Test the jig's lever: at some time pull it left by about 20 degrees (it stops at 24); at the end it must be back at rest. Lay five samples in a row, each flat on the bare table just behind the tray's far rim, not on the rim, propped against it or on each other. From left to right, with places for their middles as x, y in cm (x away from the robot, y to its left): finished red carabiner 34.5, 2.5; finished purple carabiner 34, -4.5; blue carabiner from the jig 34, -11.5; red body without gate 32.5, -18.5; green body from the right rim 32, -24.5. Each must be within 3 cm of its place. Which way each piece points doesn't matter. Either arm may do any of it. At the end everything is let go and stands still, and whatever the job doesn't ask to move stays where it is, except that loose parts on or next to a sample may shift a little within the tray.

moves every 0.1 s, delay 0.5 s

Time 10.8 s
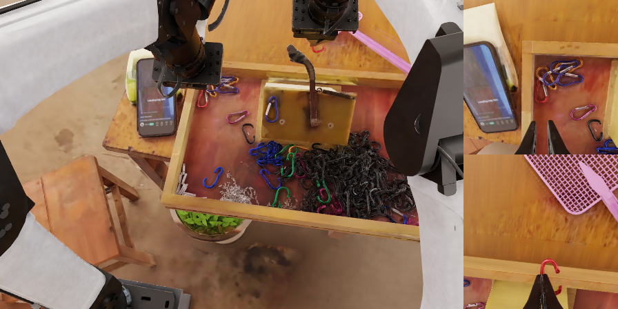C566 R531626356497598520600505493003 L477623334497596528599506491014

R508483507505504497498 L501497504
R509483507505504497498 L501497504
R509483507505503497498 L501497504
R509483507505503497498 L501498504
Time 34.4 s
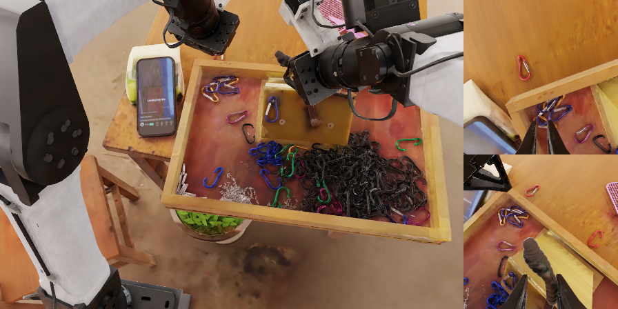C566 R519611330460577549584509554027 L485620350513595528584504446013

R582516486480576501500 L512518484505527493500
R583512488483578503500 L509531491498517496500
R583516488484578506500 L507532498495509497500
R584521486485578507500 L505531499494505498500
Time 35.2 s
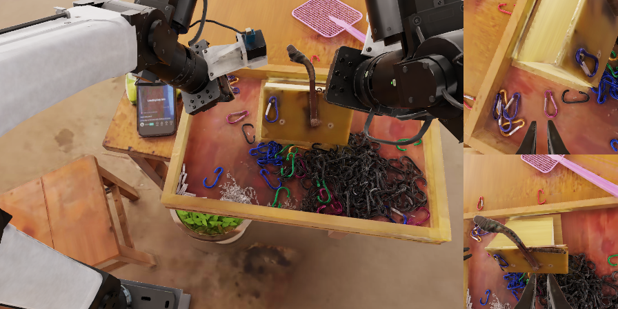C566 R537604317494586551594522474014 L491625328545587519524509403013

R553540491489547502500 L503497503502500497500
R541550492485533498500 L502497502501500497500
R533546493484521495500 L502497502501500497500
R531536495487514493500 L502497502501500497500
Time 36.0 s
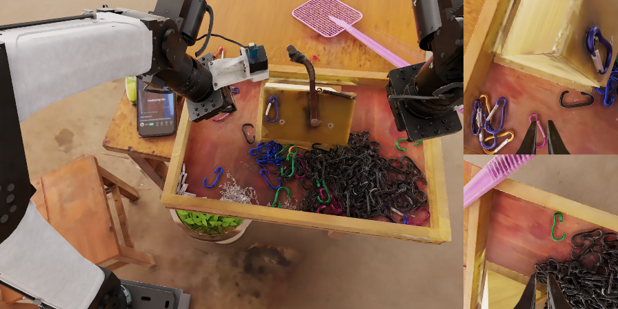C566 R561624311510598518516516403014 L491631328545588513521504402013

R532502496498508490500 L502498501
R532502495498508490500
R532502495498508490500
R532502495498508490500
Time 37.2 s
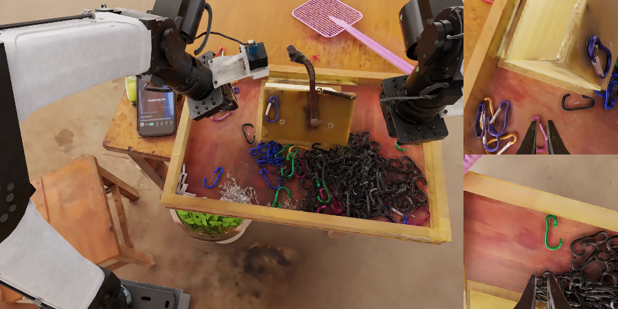C566 R561630311509599511510510401014 L492630328547587514521505402013

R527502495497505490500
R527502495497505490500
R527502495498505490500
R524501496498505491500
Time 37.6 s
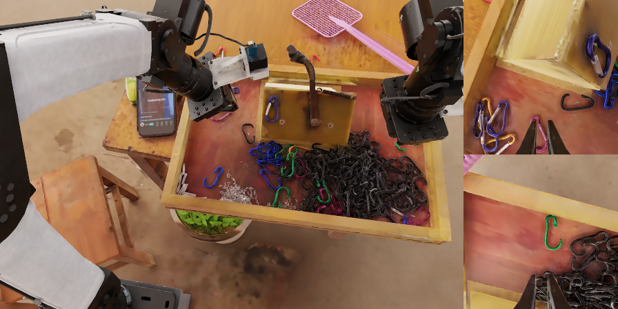C566 R561630312509599511510510401014 L492631328547587514521505402013

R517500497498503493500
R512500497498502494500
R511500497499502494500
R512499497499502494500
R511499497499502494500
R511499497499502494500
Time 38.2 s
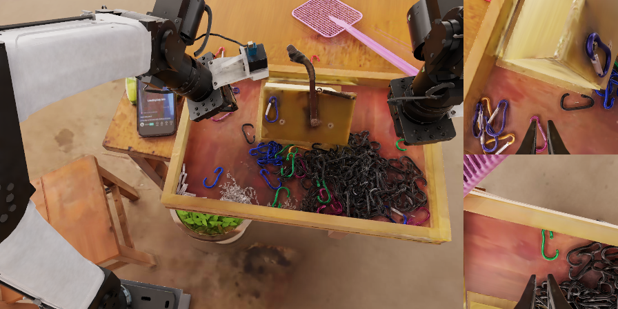C566 R565630311513599510507509401014 L492631328547587514521504402013

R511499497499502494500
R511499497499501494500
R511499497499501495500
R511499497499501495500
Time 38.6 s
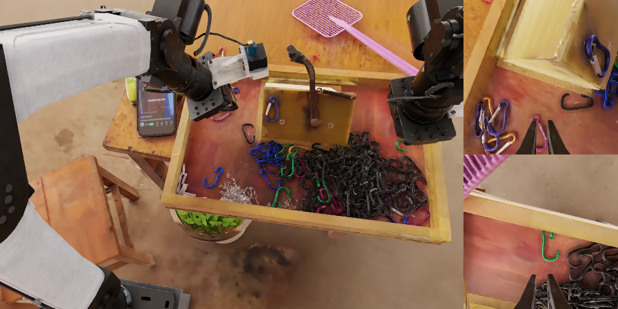C566 R565631311513599510507509401014 L492630328547587514521505402013

R511499497499501495500
R511499497499502495500
R511499497499502495500 L500495500502500500500
R509500497499501495500 L500489500504500499500
R511507498497502496500 L497481500505496500500
R513514498494503496500 L495477501505492500500
R515519498493503496500 L489484500500479504500
R515520499492503496500 L482495499494468509500
R512515499495502496500 L480512498489462512500
R510510500496501496500 L483523498486462513500
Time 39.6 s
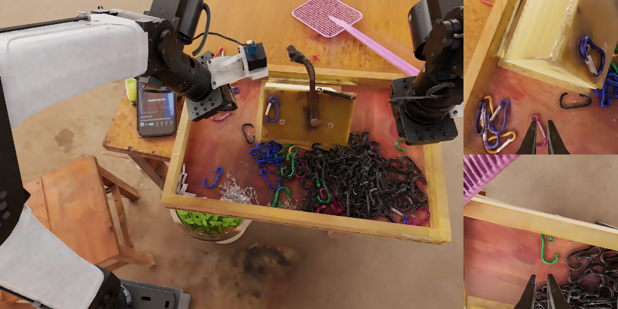C566 R566631311515598509507509401014 L492629328548586516521506402013

R508508499497501497500 L487527499488471511500
R507507500497501497500 L490529500490480510500
R507505499498501497500 L493523502493488507500
R507504498498501497500 L496514502496494505500
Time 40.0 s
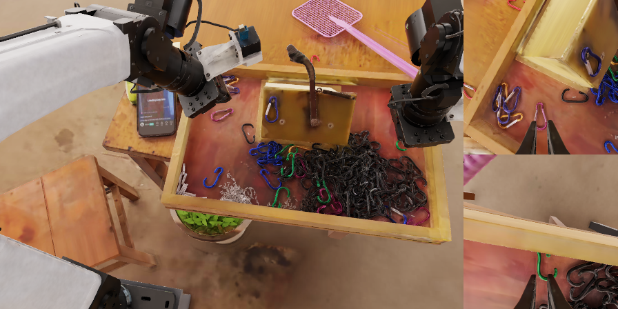C566 R569637311515599502504502400014 L489622328542587525538508408013

R507504497498501497500 L499507503499497504500
R507504497498501497500 L500505504500498503500
R507504497498501497500 L500505504500498503500
R507504497498501497500 L501505504500499503500
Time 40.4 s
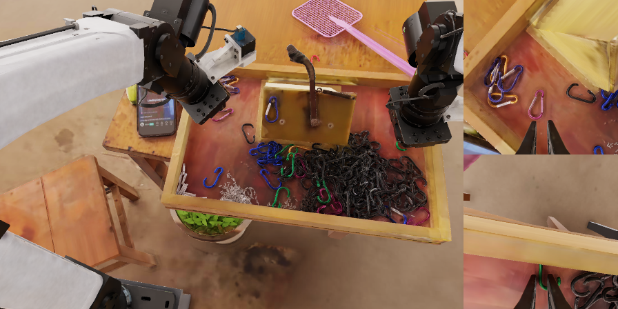C566 R569639312515599500504499400014 L486628326528593524560502420013

R506504497498500497500 L501505504500499503500
R505504497498500497500 L501505504500499503500
R504504496498500498500 L501505504500499503500
R504504497 L501505504500499503500
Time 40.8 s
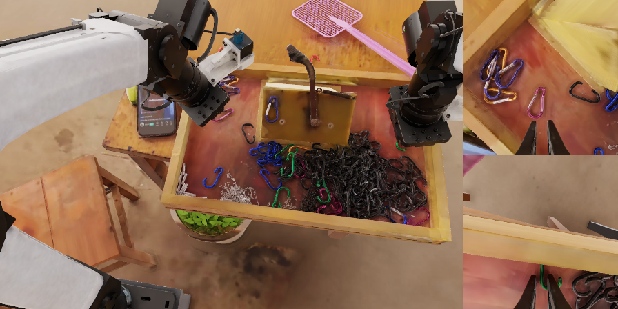C566 R569639312515599500504499400014 L485629326527594522563501422013

R503504496 L501505504500499503500
R503504496 L501505504500499504500
R503504496 L501504504501500503500
R503504496 L501501504
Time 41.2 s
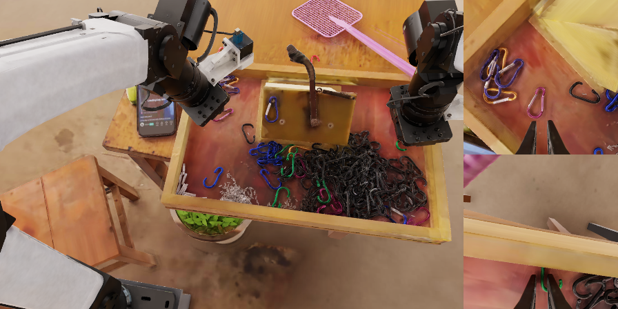C566 R570639312516599500504499400014 L485629326527594522563501422013

R503504496 L500499504
R503504496 L501499504
R503504496 L501499504
R503504496 L501499504
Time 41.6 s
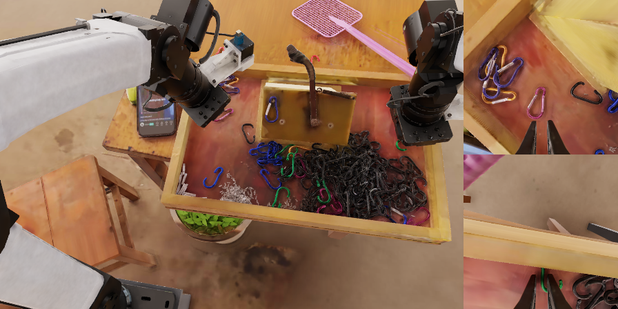C566 R570639312516599500504499400014 L485631326525594522563501423013

R503504496 L501499504
R502504497 L501499504
R502504497 L501499504
R502504497 L502499504
R502504497 L502499503
R502504497 L502499503
R501504497 L501499502
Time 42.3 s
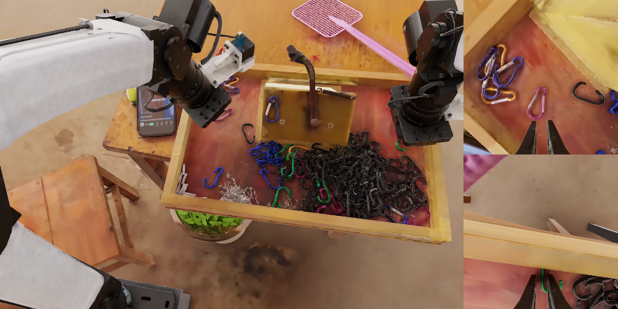C566 R570639312517599500503499400014 L485631326524595522563502423013

R501504497 L501499502
R501504496 L501499502
R501504496 L501499502
R501504497 L501499502
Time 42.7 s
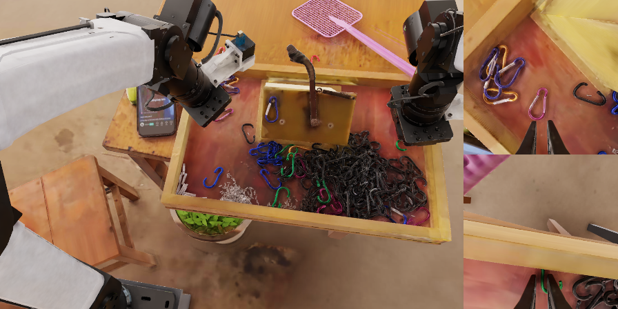C566 R570639312517599500503499400014 L485631326523595523563503423013

R501504497 L501500502
R501504497
R501504497
R501504497
R501504496
R501506496
R501509496497500499500
R501509497497500499486
R501509496497500499486
R500508493496500500500
R500508492496500500500
R500509492496500500500
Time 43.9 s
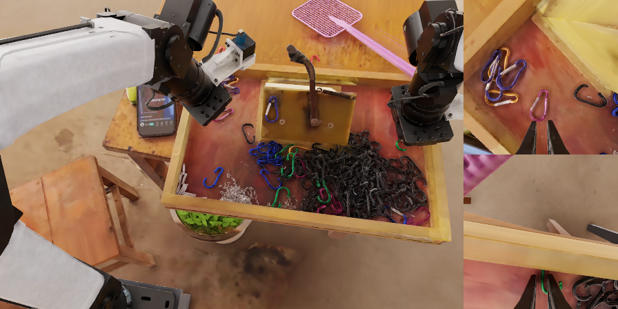C566 R570639312517599500503499400014 L485631327523594523563503423013

R500509492496500500498
R500509492496500500498
R500502492498500500498
R500495492500500500498
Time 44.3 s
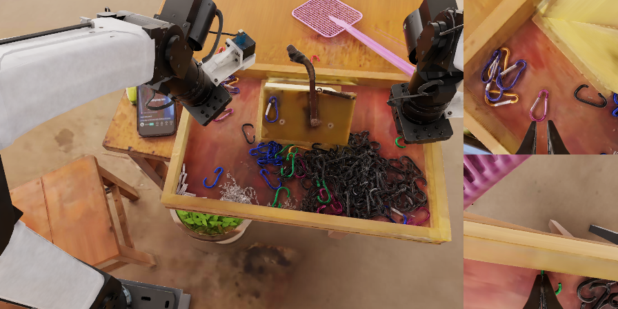C566 R571639313518598501503500400003 L485631327524594523563503423013

R499478494505499499498
R498461496511497499498
R490452511511488499498
R481446530512479498498
R473453549509468497498
R464460557505460496498
R461473558501454496498
R462482554498450495498
R464488550498446496498
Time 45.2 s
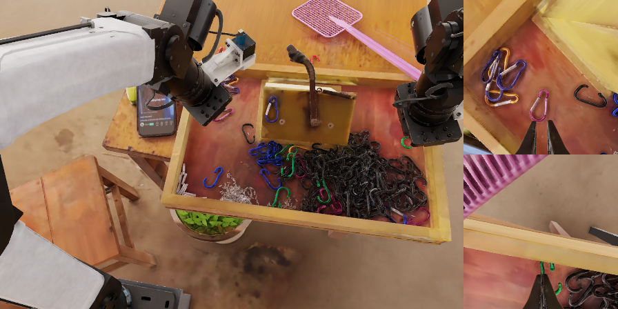C566 R571633312519598505507504400003 L485631327524594523563503423013

R464489551498443497498
R464494550498440499498 L500507499497500501500
R463499548498438500498 L501514498495500502500
R466509536496445501498 L501519497494500502500
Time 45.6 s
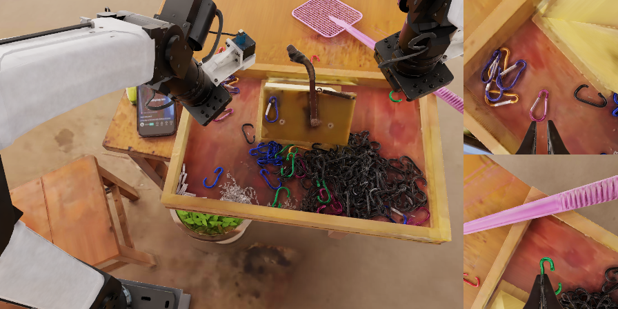C566 R564624331519596518541508409003 L485631327524594523563503423013

R469516527495453502498 L501520496494500502500
R474520514494467503498 L501514497495500502500
R477521506495479504498 L501510499497500501500
R480512502497487505498 L501507500498500501500
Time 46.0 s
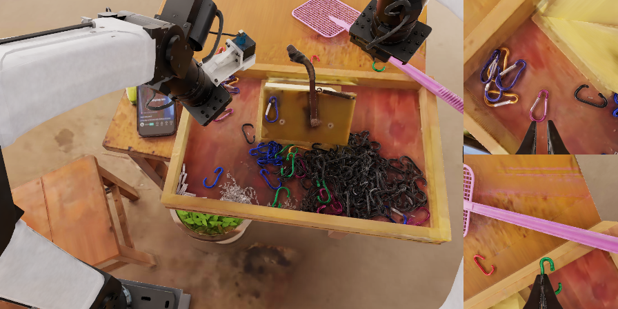C566 R558625348514597522580502440003 L485632327523595522563503423013

R481502503499492505498 L501506500498500501500
R481493506502494505498 L500505499
R482487507503495505498 L500505498
R482486506504496505498 L499505496
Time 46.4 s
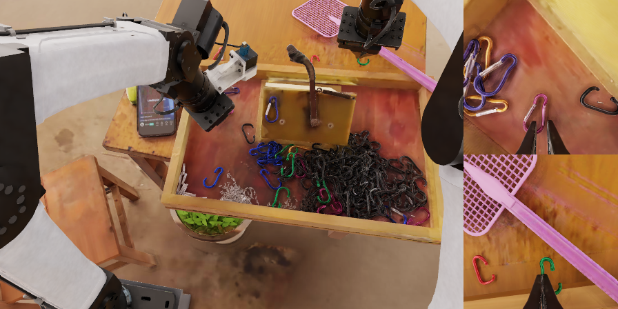C566 R554636356507598517597497475003 L485638326521597516563499422013

R482485506504496505498 L499505496
R482486506504496505498 L499505496
R482486506504496505498 L499505496
R482486506504496505498 L499505496
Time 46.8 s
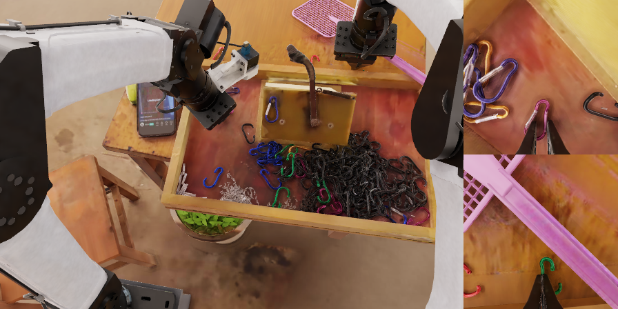C566 R554642355507599512598496481003 L485639327521597516563499422013

R482486506504496505498 L499505496
R482487506504496505498 L498505495
R484487506504497505498 L498505495
R487487506504497504498 L498505495
R491487506504498503498 L498505495
R493487506504499502498 L498505495
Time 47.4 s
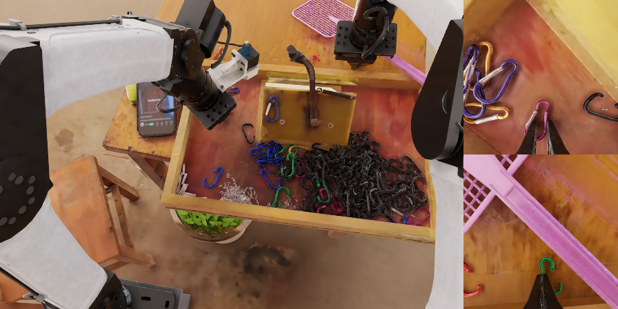C566 R554641355506599512598496481003 L485639327521597516563499422013

R493487506504499502498 L498505495
R494487506504499502498 L498504496
R494487506504499502498 L498504496
R494487506504499502498 L498504496
